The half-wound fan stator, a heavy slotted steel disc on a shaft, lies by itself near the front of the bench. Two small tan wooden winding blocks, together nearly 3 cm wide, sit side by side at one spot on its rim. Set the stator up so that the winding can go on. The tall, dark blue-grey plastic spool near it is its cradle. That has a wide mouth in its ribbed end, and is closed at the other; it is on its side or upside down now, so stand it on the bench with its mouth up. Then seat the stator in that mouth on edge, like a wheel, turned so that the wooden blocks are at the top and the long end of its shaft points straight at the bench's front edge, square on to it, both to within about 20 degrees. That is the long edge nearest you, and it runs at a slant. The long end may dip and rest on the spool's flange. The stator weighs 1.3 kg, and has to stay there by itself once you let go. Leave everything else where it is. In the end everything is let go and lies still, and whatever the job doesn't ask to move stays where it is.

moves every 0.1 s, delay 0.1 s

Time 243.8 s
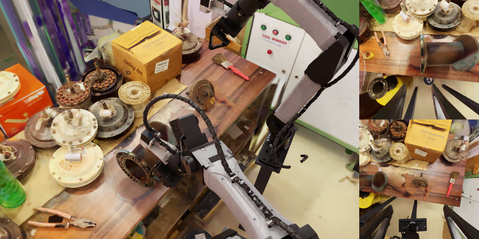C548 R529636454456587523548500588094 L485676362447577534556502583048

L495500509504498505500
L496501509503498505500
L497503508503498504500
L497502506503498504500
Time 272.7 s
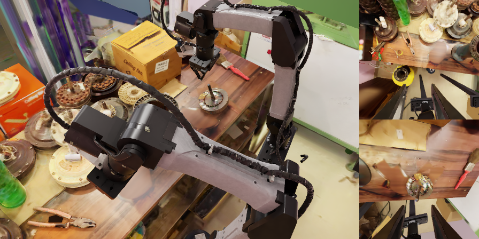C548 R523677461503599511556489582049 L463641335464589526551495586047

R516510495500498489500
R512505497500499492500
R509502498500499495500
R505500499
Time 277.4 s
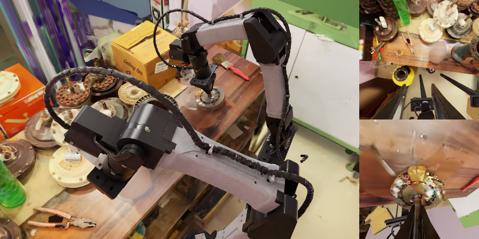C548 R528694460525597505546483587013 L463641334464589526551495586047

R511416489512500513490
R508417488514500516490
R502416486517500521490
R500428490515500519490
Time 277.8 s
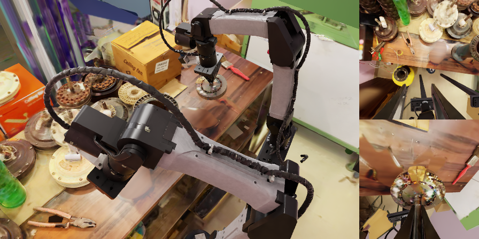C548 R530680458517598511547482586013 L463641334464589526551495586047

R496425492517501523490
R489424491518502526490
R483418488519502530490
R484427492518502527490
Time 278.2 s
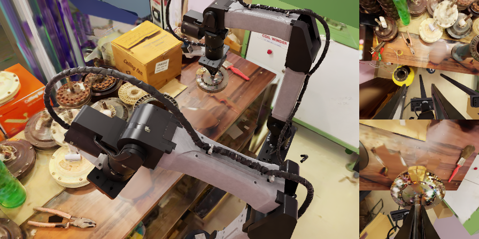C548 R529667453505598518548482586013 L463641334464589526551495586047

R479425491519503531490
R476425490520504533490
R470425486521504537490
R474431493519504534490
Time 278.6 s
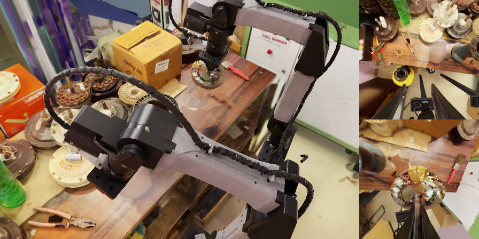C548 R525656444491596526547482586013 L463641334464589526551495586047

R471429496521506539490
R467429498523507542490
R469434505522508539490
R463433500521507543490
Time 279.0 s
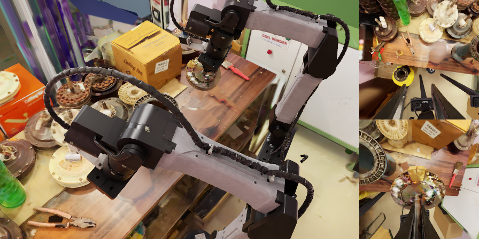C548 R521651437477592533547481586013 L463641334464589526551495586047

R459436498521508546490
R455437497524509549490
R460435501520509547490
R466431511516510544490
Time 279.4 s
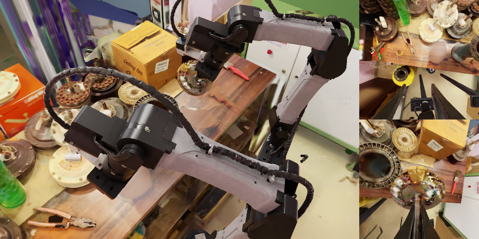C548 R515653429466585539545478587013 L463641334464589526551495586047

R473427520513512541490
R478427525513513539490
R481429523512512537490
R482430521512511536490
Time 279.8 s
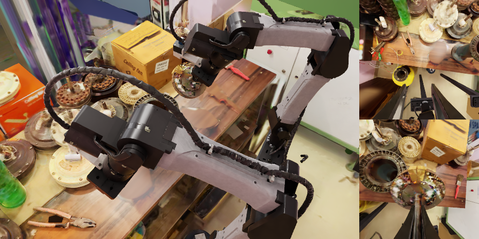C548 R513652428462583541547479586013 L463641334464589526551495586047

R472433511515510542490
R461439501518508545490
R451453491520507547490
R445467483518505546490
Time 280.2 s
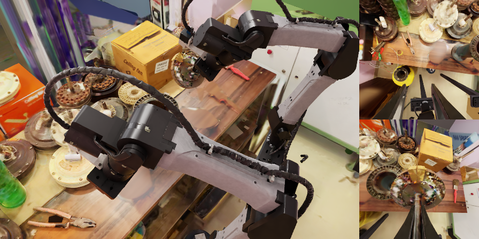C548 R511644429449570550554480582013 L463641334464589526551495586047

R444476482517506546490
R446474484516507548490
R450470488515509551490
R452468491515510554490
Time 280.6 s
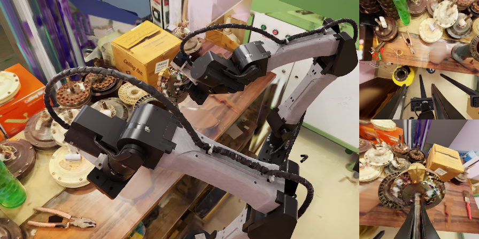C548 R500654419434553553550479584013 L463641334464589526551495586047

R458467493514511552490
R464475493511510548490
R470481492509509544490
R475483493507509541490
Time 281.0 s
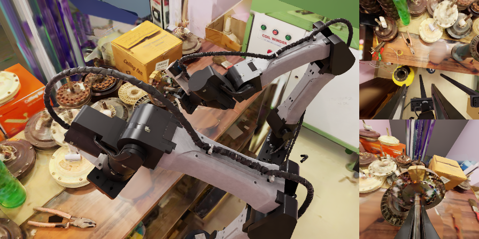C548 R494657418428539557553479582013 L463641334464589526551495586047

R480480494504508539490
R484476496502508538490
R487471498500508537490
R489466499498508536490
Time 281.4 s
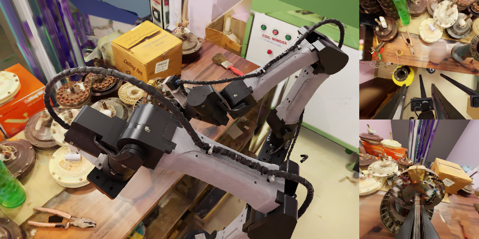C548 R490664416424528559554477581013 L463641334464589526551495586047

R491466500497508533490
R493466501496507530490
R495466502496507527490
R497465502495506526490
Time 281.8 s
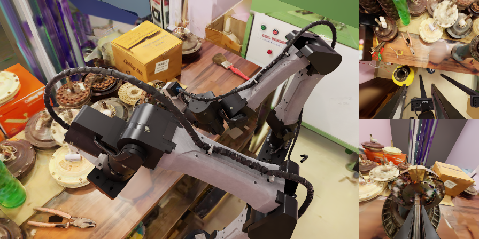C548 R488666415423521560557479580013 L463641334464589526551495586047

R497464502495505524490
R498464501495505523490
R498465501495504522490
R497465501495504522490
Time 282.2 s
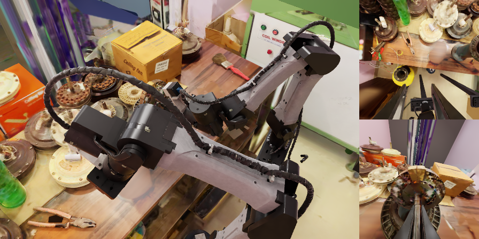C548 R488666416424518562559480578013 L463641334464589526551495586047

R497465500494504522490
R496466500494503522490
R496467499493502521490
R495470498493501520490
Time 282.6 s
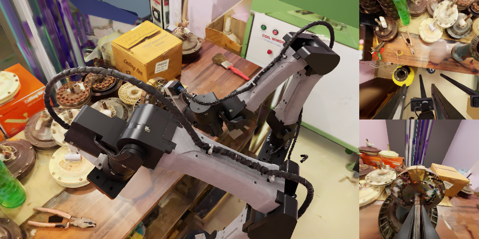C548 R488664417425515565562482576013 L463641334464589526551495586047

R494473497494499518490
R494476496494498516490
R494480496495498514490
R495484496495498512490
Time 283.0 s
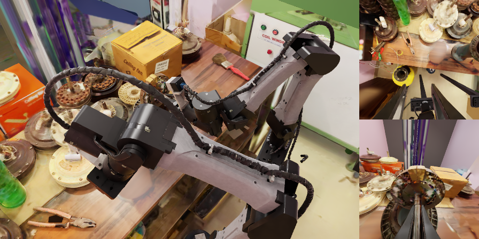C548 R488661417425511565564487576013 L463641334464589526551495586047

R496487497496498509490
R497491497497498507490
R497493497498498505490
R497493498498498505490
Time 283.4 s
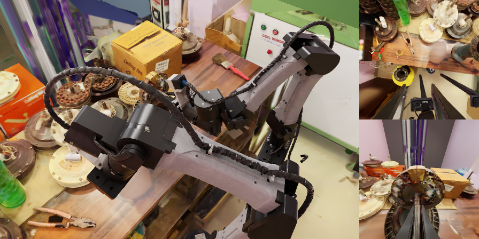C548 R488659417425508565565492576013 L463641334464589526551495586047

R497494498498498505490
R497494498498498504490
R497494498498498504490
R497494498498498504490
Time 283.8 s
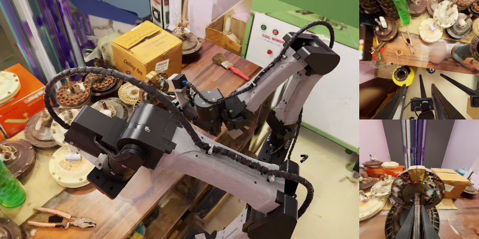C548 R488658416425508565565492576013 L463641334464589526551495586047

R497494498498499504490
R498494499498499504490
R499494499499500504490
R499494499499500504490
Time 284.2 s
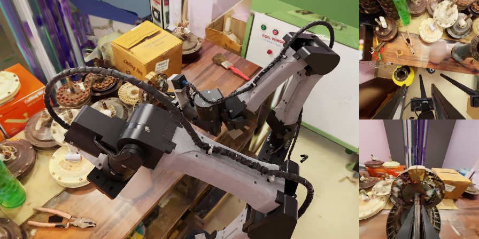C548 R487659416424508564564492577013 L463641334464589526551495586047

R499494500499500504490
R499494500498500504490
R499494500498500504490
R501503496498500505490
R502510493498500505490
R503515491498500505490
R503511493498501505490
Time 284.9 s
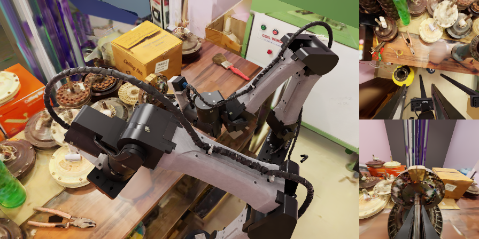C548 R487661415423508563562493578013 L463641334464589526551495586047

R503506498498502506490
R503501502497503508490
R504499504497504509490
R504501504497504507490
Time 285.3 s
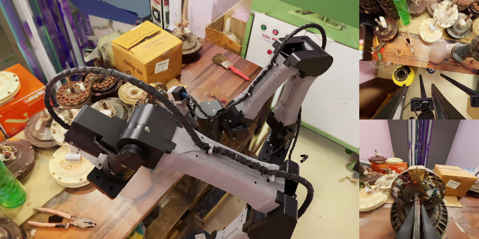C548 R487666412421508561561492579013 L463641334464589526551495586047

R504502504498504506490
R504504503498503505490
R504507502498503504490
R504507502499502503490
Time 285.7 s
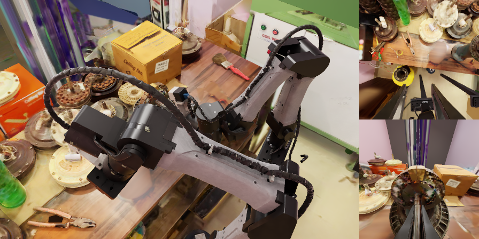C548 R487667413422506563562495578013 L463641334464589526551495586047

R504506501
R503505501
R503504500
R502503500
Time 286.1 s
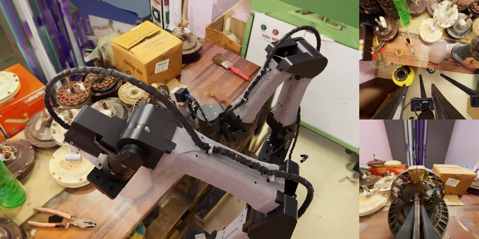C548 R488668413423505563563497577013 L463641334464589526551495586047

R502503500
R502503500
R501502499
hold
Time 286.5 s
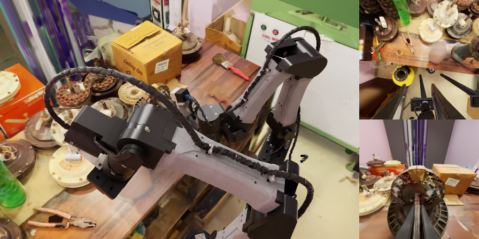C548 R488668413423505564564497577013 L463641334464589526551495586047

hold
hold
hold
hold
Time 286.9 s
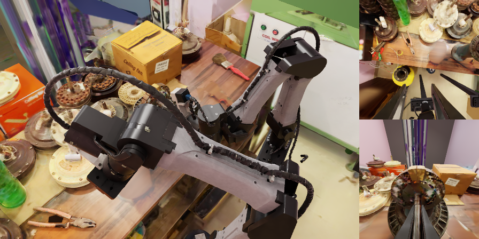C548 R488668413423505564564497577013 L463641334464589526551495586047

R501501500500500500530
R500501500500500500530
R500504500501500498523
R499521500505499488500
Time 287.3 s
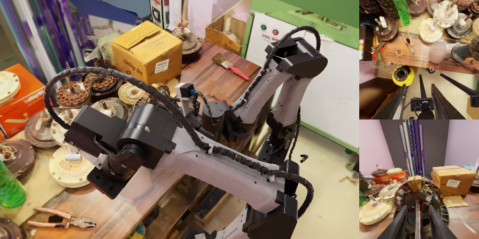C548 R488661413424497565564512576042 L463641334464589526551495586047

R499529500507498483500
R499530500507498482500
R499530500507498482500
R500529500507499483500
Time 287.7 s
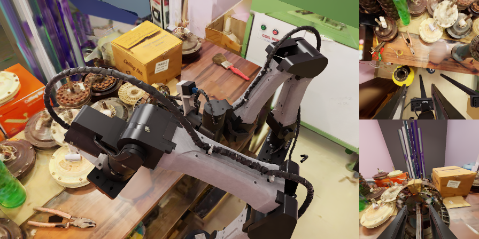C548 R488661413424497565564511576042 L463641334464589526551495586047

R504519496506499485500
R508509493505499487500
R517492487504499490500
R524475483503500493500
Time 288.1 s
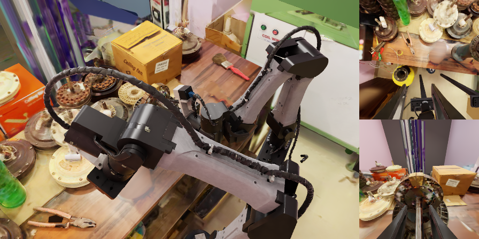C548 R489664412423502564564503577042 L463641334464589526551495586047

R528466482502501494500
R529464484503503494500
R521479492504504493500
R514495499505505492500
